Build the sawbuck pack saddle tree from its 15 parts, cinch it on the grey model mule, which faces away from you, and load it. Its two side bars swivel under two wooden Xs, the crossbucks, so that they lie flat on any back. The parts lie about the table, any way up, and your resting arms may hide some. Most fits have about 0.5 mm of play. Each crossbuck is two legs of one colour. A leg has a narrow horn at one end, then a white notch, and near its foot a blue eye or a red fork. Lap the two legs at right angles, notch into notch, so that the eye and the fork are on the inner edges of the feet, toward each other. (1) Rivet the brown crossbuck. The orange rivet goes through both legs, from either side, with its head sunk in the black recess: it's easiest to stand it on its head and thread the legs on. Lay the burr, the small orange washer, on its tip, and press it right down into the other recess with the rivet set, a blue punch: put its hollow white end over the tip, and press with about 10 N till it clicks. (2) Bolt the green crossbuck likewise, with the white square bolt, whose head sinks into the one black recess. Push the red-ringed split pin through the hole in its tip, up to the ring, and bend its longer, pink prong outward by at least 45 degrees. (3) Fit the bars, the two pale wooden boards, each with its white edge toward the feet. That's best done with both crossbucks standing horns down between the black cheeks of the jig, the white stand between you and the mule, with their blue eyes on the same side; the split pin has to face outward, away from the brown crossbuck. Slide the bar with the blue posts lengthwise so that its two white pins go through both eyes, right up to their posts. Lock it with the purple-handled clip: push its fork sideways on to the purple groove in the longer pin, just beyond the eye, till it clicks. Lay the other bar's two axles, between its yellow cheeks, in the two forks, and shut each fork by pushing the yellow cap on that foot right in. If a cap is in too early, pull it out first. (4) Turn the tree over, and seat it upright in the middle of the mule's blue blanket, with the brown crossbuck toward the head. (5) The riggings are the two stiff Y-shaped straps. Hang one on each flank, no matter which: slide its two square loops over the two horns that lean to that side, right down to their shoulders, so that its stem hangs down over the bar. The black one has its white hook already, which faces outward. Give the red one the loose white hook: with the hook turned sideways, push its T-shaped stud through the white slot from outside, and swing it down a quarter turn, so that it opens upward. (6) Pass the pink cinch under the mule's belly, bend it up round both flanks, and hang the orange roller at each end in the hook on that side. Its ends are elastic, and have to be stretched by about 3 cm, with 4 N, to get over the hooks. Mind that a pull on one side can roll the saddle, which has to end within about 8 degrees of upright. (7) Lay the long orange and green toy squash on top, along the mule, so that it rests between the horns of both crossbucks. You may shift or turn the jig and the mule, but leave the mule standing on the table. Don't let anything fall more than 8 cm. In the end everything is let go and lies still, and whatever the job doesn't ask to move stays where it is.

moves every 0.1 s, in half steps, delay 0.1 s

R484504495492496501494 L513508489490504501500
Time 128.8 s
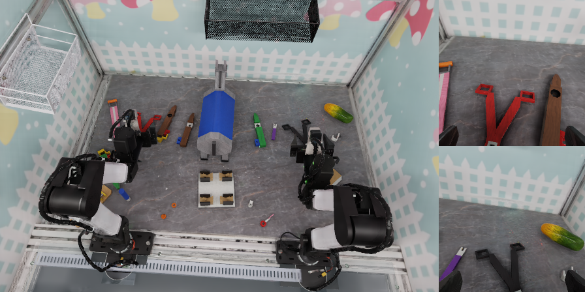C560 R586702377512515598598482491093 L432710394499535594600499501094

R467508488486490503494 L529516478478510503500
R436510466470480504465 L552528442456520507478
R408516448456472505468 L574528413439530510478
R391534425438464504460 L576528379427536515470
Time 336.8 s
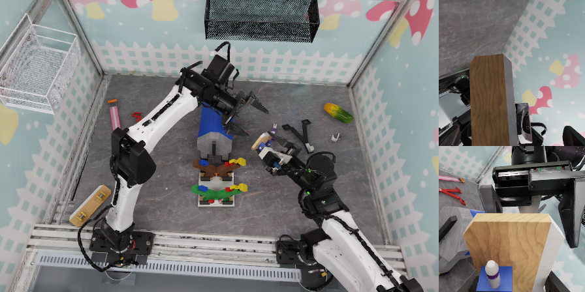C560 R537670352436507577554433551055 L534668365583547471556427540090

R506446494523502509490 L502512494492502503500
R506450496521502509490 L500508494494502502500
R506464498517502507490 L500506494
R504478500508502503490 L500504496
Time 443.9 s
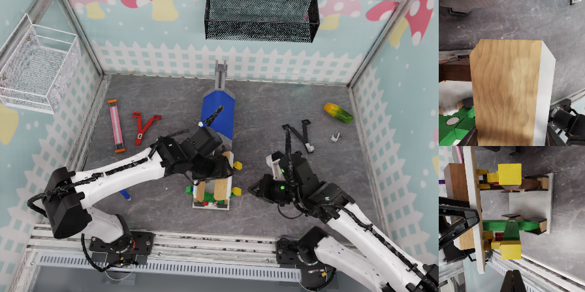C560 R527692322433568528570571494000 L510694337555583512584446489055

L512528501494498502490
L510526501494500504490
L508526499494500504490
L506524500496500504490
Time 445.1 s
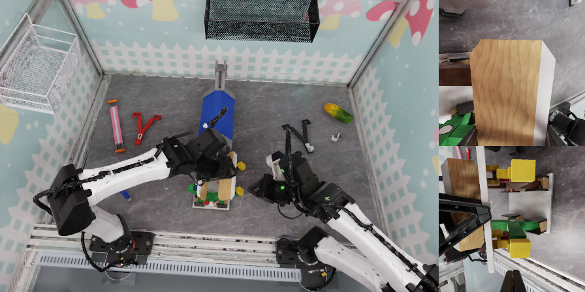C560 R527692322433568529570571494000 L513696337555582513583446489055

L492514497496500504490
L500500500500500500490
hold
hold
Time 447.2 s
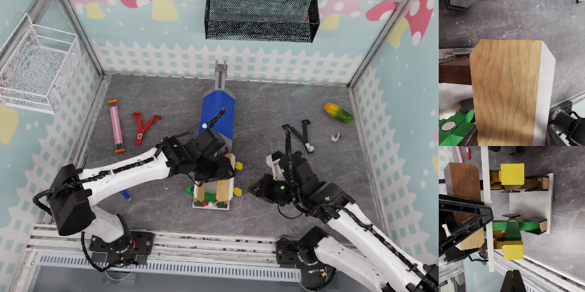C560 R527691322433568529570571494000 L511698337554584511584447492055

L490496499
L492498501
L494498500
L496498502
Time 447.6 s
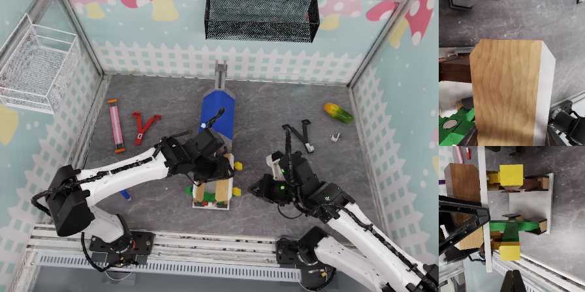C560 R527691322433568529570571494000 L510697337554584511584447492055

hold
hold
hold
hold
L502502502
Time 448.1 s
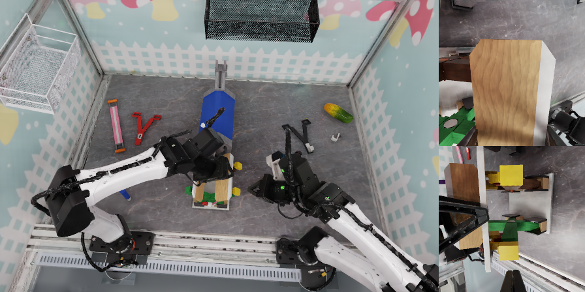C560 R527691322433568529570571494000 L510697337553584511585447493055

L506504502500502500490
L508506501498504500490
L510506501
L510508501
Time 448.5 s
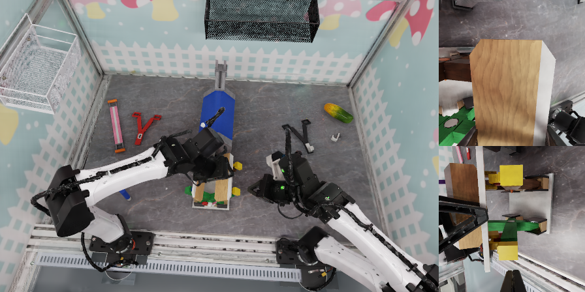C560 R527691322433568529570571494000 L510697337553584511585447493055

L510510499
L510510499
L510510499
L510510499
L510510499
L508508499
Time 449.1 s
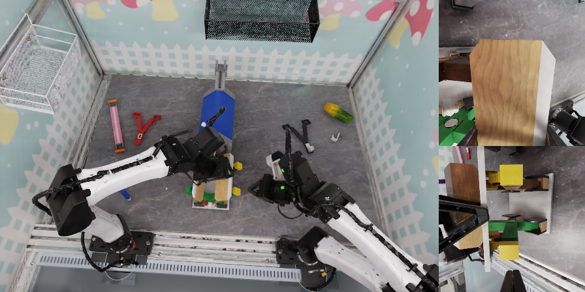C560 R527691322433568529570571494000 L510697337553584510585448492055

L504504500
L502504500
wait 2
R496506500498498502500
R490510501 L502504498
R484516501498496502500 L502504498500498500490
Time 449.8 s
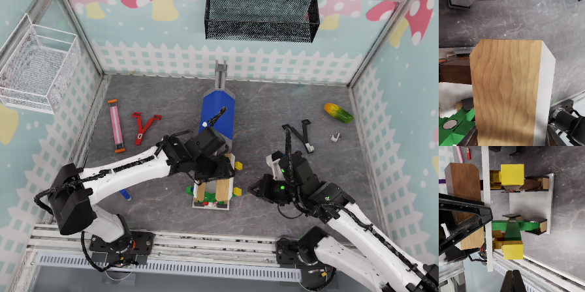C560 R527691322432568529569572494000 L511697337553584509585447492055

R482524501496494502500 L502504498
R482532499494494500500 L502504498
R484534497494496500500 L502504500502496500490
R488530495494496500500 L502504500
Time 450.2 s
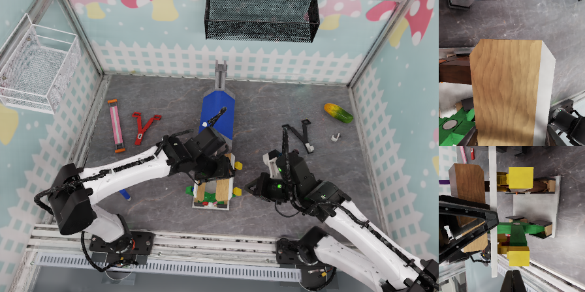C560 R525692323431567528569573496000 L511697337553584509585447492055

R488528495494496500500 L500504500
R488530497494496500500 L500504500
R490530495494496498500 L498504500
R493528492494496498500 L498504500
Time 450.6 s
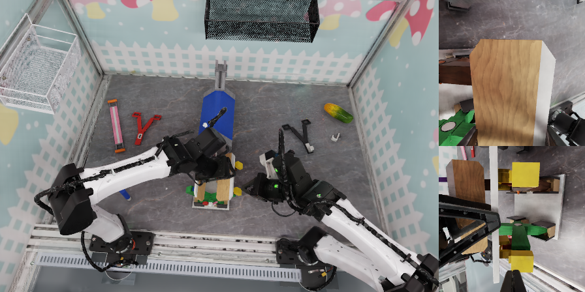C560 R523694324430566527568573496000 L511698337554584510584447492055

R497522492 L496504500
R499522492 L496504498
R501520492 L496504498
R501522492494498498500 L494504498
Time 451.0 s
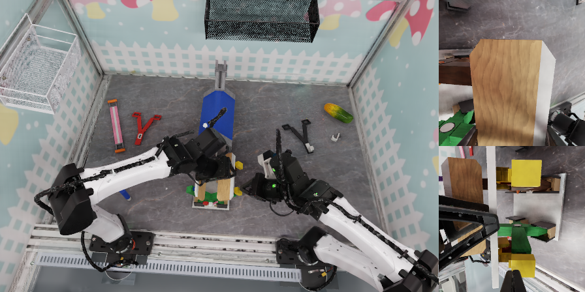C560 R522695324430567526568573496000 L512698337554583511584447493055

R501518492 L494504498
R502512494 L494502498
R500504498 L494502498
L494502498
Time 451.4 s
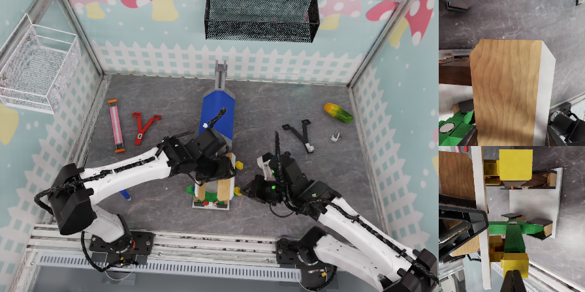C560 R522697323431568524569572495000 L512698337554583511584446493055

L494502498
L494502498
L494502498
R496506502 L494502498
R494510502 L494502498
R494510500 L494502498
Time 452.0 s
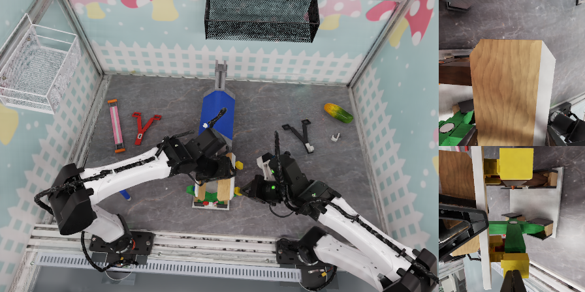C560 R522697323430568524569573495000 L512698337554583511584446493055

R492508501 L494502498
R490510503502500502500 L494502498
R488514503 L494502498
R488514503 L494502498
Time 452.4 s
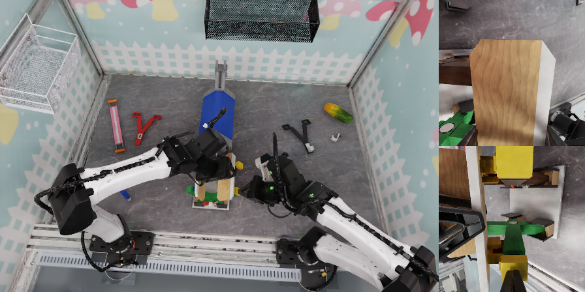C560 R521699323430567524568573495000 L512698337554583511584447493055

R486514503502502502500 L494502498
R488514503 L494502498
R488514505 L494502498
R488518505 L496502498
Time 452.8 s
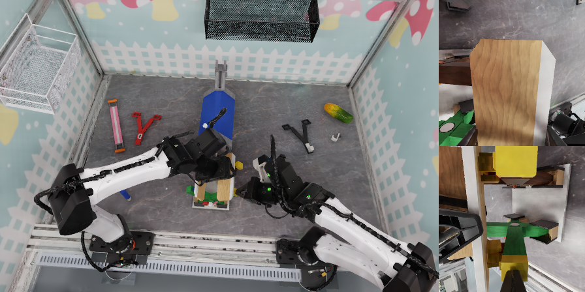C560 R519700323428565524566575495000 L511698337554584511584447492055

R500500500500500500500 L496504500
R500500500 L498504498
hold
hold
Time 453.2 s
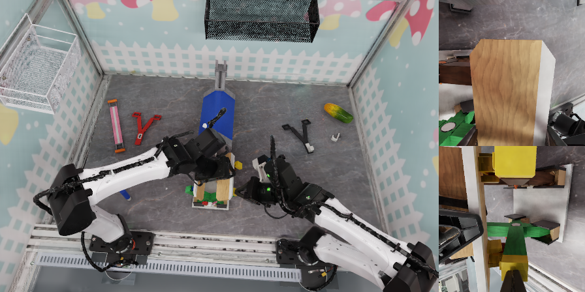C560 R518700323428565524566575495000 L511698337553584512585447492055

R510494499
R522486499
R537476508500500496500
R549466517
R541460543
R530466558504494496500
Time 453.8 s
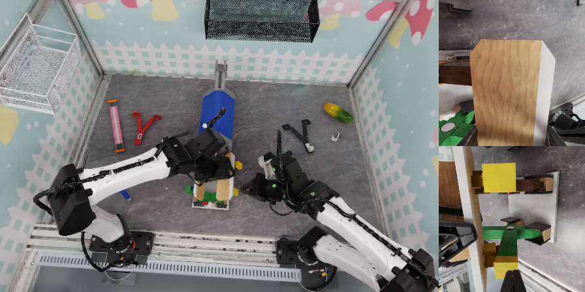C560 R524698326429566526566574491000 L511698337553584512585447492055

R515480549502490494500
R507492546500488494500
R505492540500490496500
R505482542504492500500
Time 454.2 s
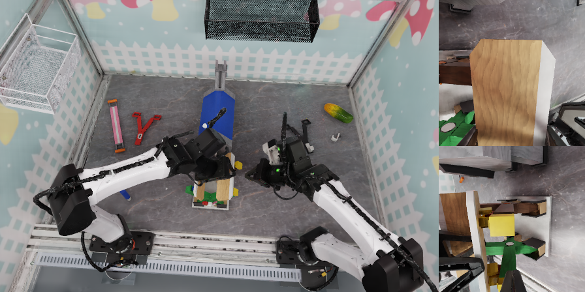C560 R527697336431568525568573490000 L511698337553584512585447492055

R502482534504492500500
R498490524504492500500
R493494518504494500500
R491496517504496502500
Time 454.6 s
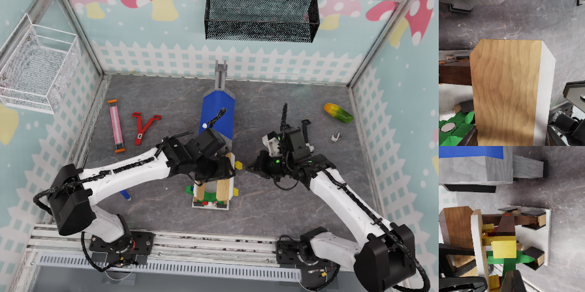C560 R527697342431569524569572491000 L511698337553584512585447492055

R489492521506496502500
R489490519506496502500
R487492515506496502500
R485490513506496502500
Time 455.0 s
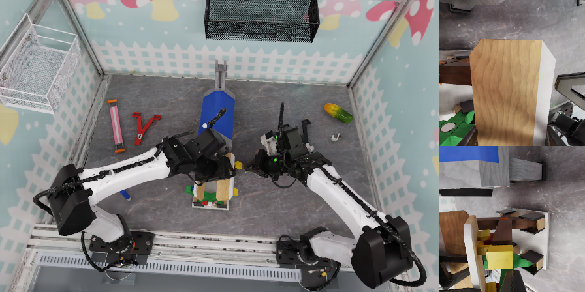C560 R526699344431569523569572491000 L511698337553584512585447492055

R485490511506498502500
R488492507
R492490507
R496492506
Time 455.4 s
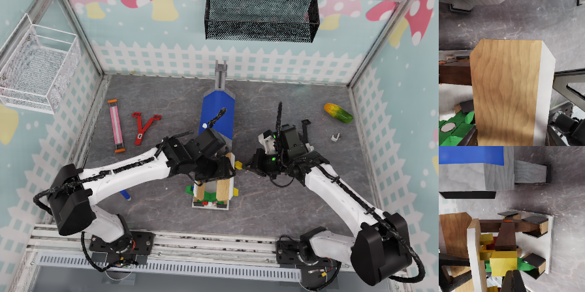C560 R525699345431568524568572493000 L511698337553584512585447492055

R498494504
R498494504
R498494504
R498494502
R498494504
R500494504
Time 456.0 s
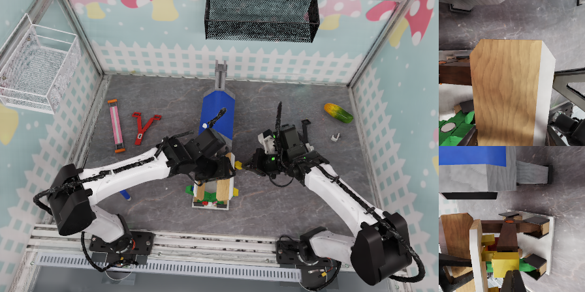C560 R524698345430568524568573493000 L511698337553584512585447492055

R500496502
hold
hold
hold
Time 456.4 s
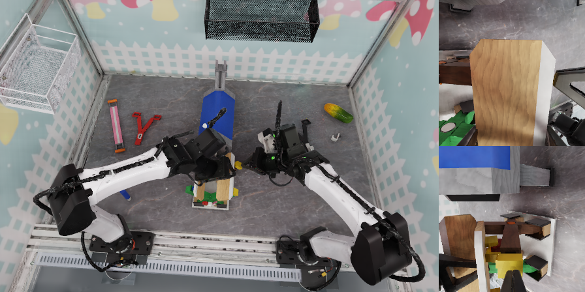C560 R524698345431568525568573494000 L511698337553584512585447492055

R496506498
R492508499
R492510499
R490512503
R488512505
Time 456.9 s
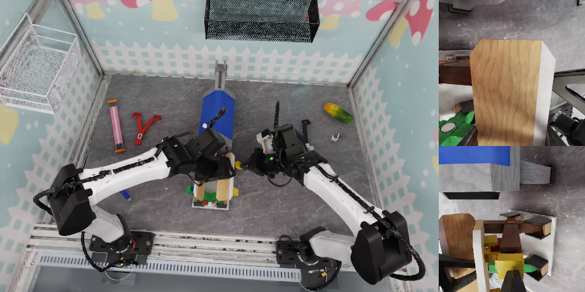C560 R523698345431568524569572493000 L511698337553584512585447492055

R488514503
R486518503500500502500
R484520503
R484522501
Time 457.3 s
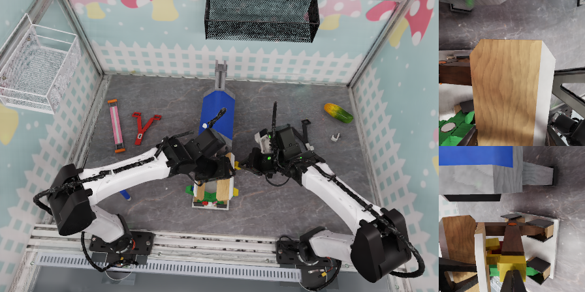C560 R522699346431568525569572493000 L511698337553584512585447493055

R484526499
R486524499
R488522499
R490522497 L500502496
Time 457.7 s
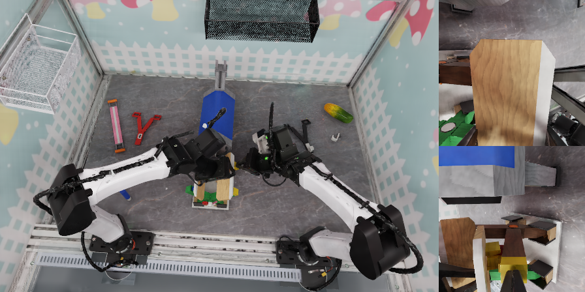C560 R520700346431568525569572493000 L511698338553584512585447494055

R492522497 L502502496
R492522495 L502504496
R492522495 L502502494
R492522495 L502502494
R492522495 L502502496
R492522495 L502502494
R492522495 L502502494
R499516492 L502502496500502506490
R505508490 L502500496501502510490
R523492482 L502496500501502522490
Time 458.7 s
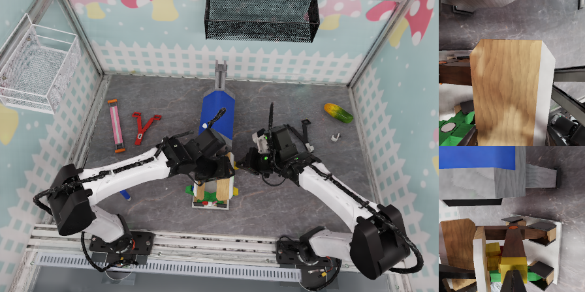C560 R520700347431568526569572493000 L511698338552584513585448494055

R540476475 L502490502502500530490
R550464467 L502476502502500530490
R552456464500494504500 L498460502502500524490
R540464463500492504500 L498440502501500512490
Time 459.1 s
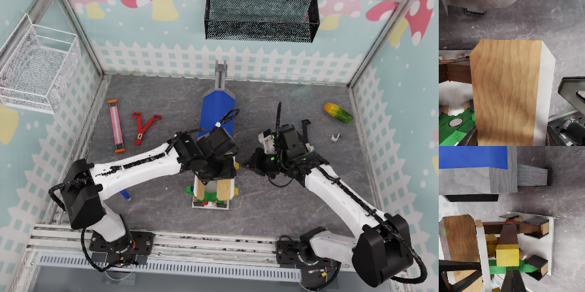C560 R525697345432568527569572492000 L511698338539591513592461494055

R531476460498492502500 L498422504
R525484458496492500500 L498398498
R525484460496492502500 L502382496503500492490
R526482462498494502500 L506366498505498484490
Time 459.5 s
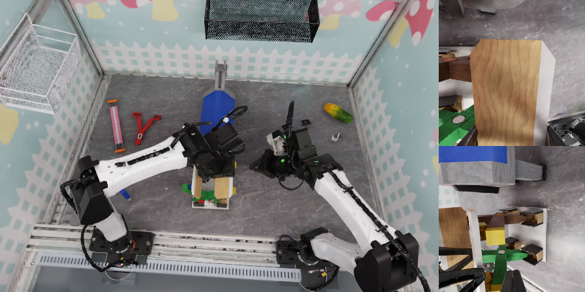C560 R530693341432568526569572492000 L509693337530595512595471495055

R526482464498494502500 L506358498506494476490
R524480462498492502500 L492360501510486463490
R524480464498492504500 L478362505511476453490
R522484464500494502500 L463356511514468439490
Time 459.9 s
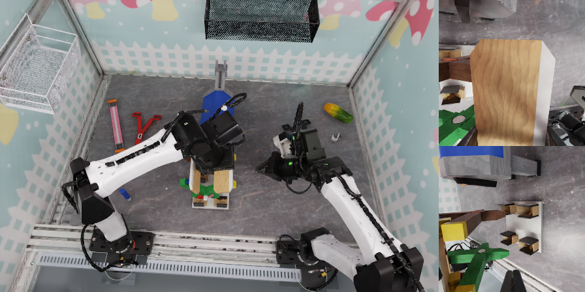C560 R535690338432568526569572492000 L508680337532594514595468498055

R520488465 L453346517517460429490
R499496484510504495514 L456346525521458422490
R480506503519514491511 L468346532523456418490
R452504527534532496526 L477352544526458416490
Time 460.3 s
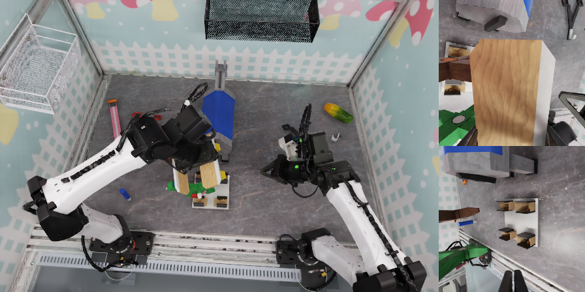C560 R537688335433568529570571495007 L496669338545586526586451516055

R435502550542550503517 L477354552528456414490
R434474559546566525519 L478356558530458414490
R436440564547576547510 L480350559534462414490
R451410549543578569506 L494352553535472421490
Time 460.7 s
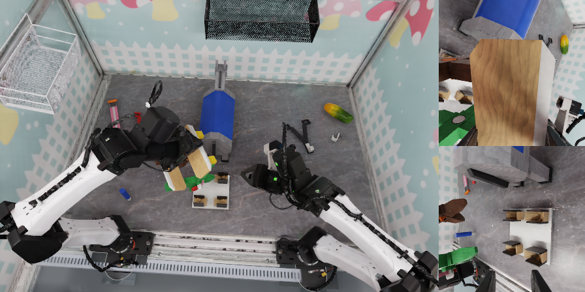C560 R524691334437563546571571499034 L486663343554573542566433533055

R460392535536574584500 L505354542535480429490
R479390513524568595500 L520362529534492440490
R492392501515562601500 L523368520533498450490
R506406502506552596500 L523374514533502456490
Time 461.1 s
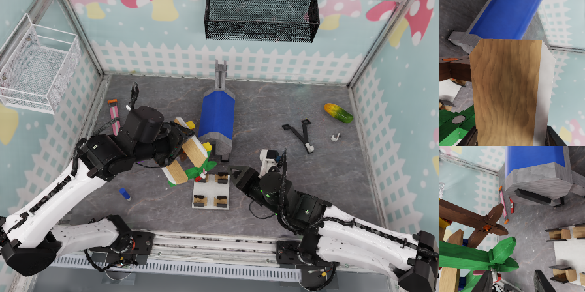C560 R514680333436534569544590496037 L483661347557564552551423539055

R513418507502546588500 L521376511533504458490
R510442527500536566500 L521376511533504460490
R503462538501526546500 L521378511533504460490
R499482538502516528500 L521384511532504462490
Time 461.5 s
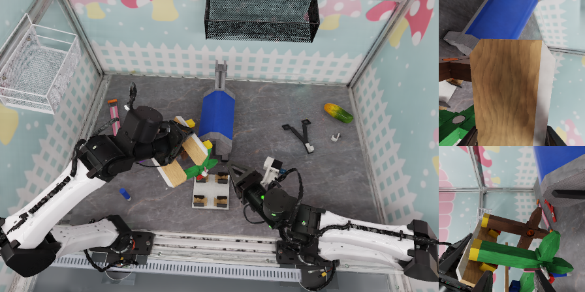C560 R512669332441510580507599493037 L483659348558562553549421538055

R498490534501510516500 L521396513528504466490
R503488522503506512500 L521414513522504472490
R505484512503504512500 L519436513519504479490
R504486506503502510500 L515456511513502485490
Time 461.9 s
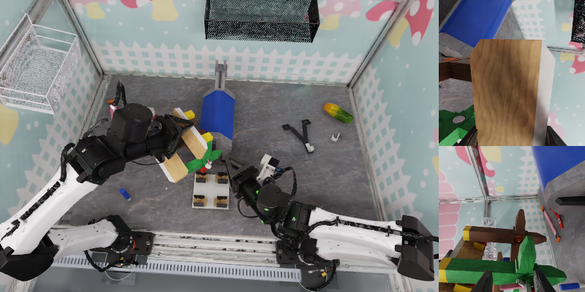C560 R511670337445508583502600492037 L484650348564551557540414531055

R504488504503502508500 L511472509509502491490
R504490504502502506500 L507480508508500493490
R504490504502500506500 L504486506506500496490
R502492504 L502492504
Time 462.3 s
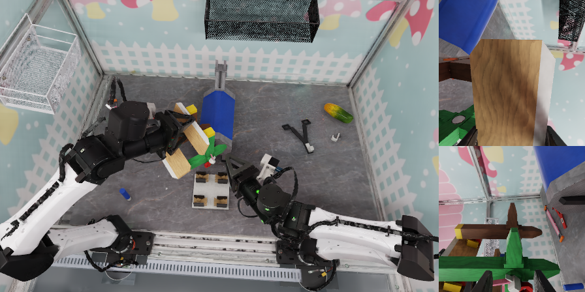C560 R511669337445507583500600492037 L485646349567545559536411527055

R502496502
hold
hold
R502504500
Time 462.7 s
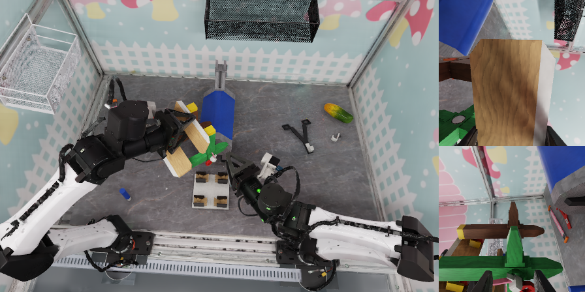C560 R511668337445504584497600493037 L486645349568544559535410526055

R502506500
R502506500
R502506500
R502504500
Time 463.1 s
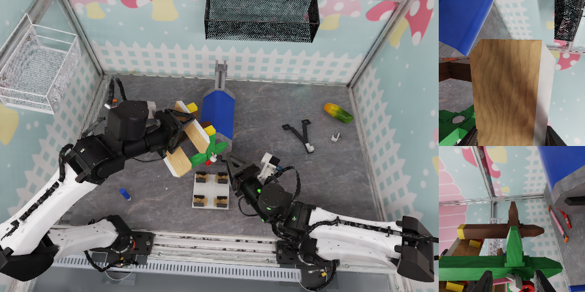C560 R511668337445505583497600493037 L486645349568544559535410526055

hold
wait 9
R495504508502502498500
R491504517
R484504527504502498500
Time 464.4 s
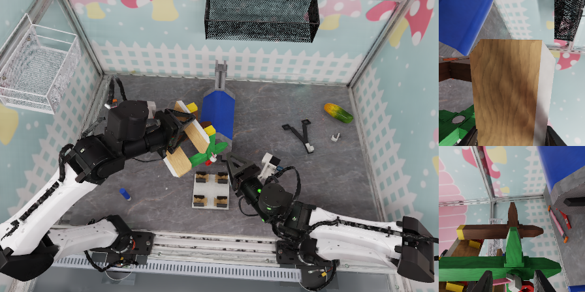C560 R511669338445505584498600493037 L486645349568544559536410526055

R480498529
R480486525506500502500
R479476519506500506500
R479468517509498507500
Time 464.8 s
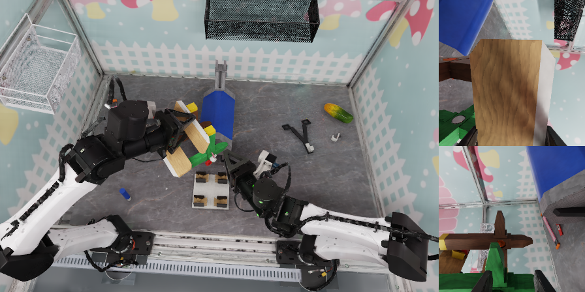C560 R510673342447509585503600491037 L486645349568544559536410526055

R479462517509498509500
R481462517509498509500
R481460515507498510500
R481460517507498510500
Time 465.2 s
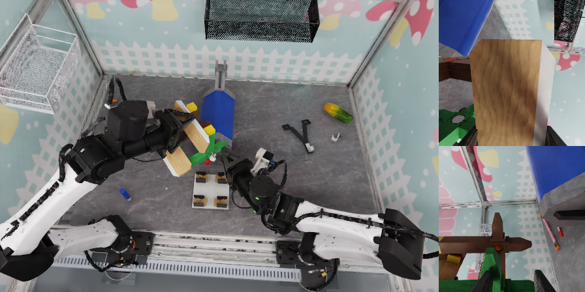C560 R508674345447509584503600492037 L485645350567544560536410526055

R483460513507498510500 L504502498
R487462509507500510500 L504502496
R488462505507500510500 L506502496
R488462505509500509500 L506502496
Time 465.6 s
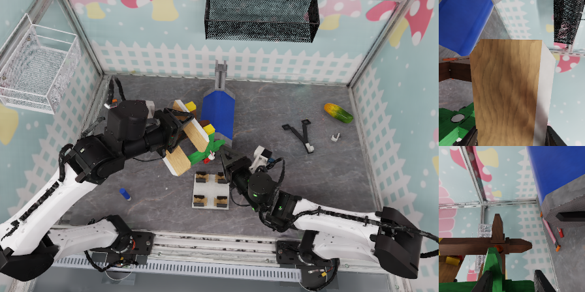C560 R507674346447509584503600491037 L485645350566544561536410526055

R488462505509500509500 L504502496
R490462505507500510500 L504502496
R492464503507500510500 L504502496
R494470502507500508500 L506502496
R498486500 L504502496
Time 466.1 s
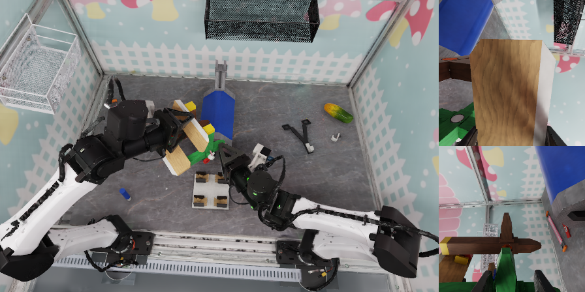C560 R506670347447505584499600494037 L485645350567544560536410526055

R500506500
R500514500 L496504504
R502516500 L496504504
R502514500 L496502504
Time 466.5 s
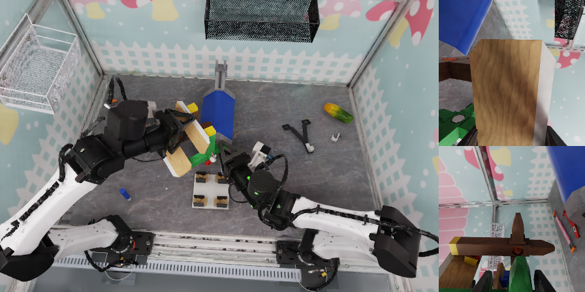C560 R506667347447502585497600496037 L486645349569544558536410526055

R502512498 L496502504
R502512498 L496502506
R502512498 L496502504
R502512500 L498502502
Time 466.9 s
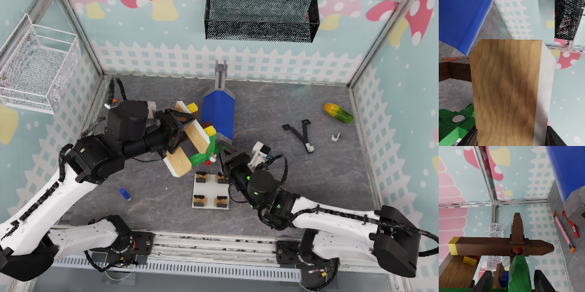C560 R506668347447502585497600496037 L486645349568544559535410526055

R502512500
R502510500
R500506498
R500504498
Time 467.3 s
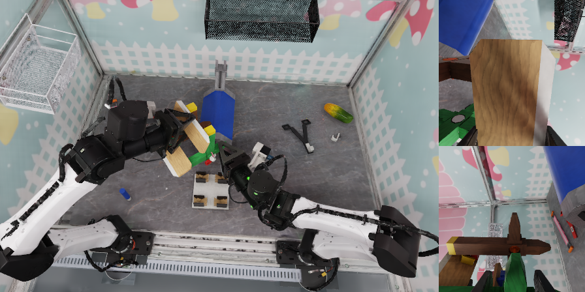C560 R506669347447503584498600496037 L485645350567544559535410526055

hold
hold
hold
hold
